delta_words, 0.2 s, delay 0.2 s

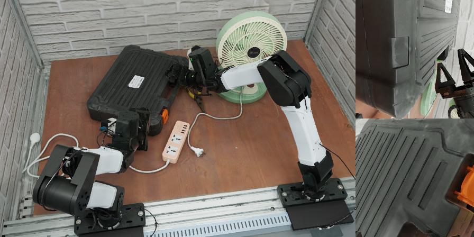R 3 905 945, -56 54 62, 79 58 21, 88. L -108 894 720, 22 45 87, 11 -89 44, 89. Camera 993, 0 77 64, 100 0 0

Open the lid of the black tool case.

R left 9 down 12 away 8 tipnear 1 open 1 L right 2 up 11 away 7 tipaway 2 tipright 1
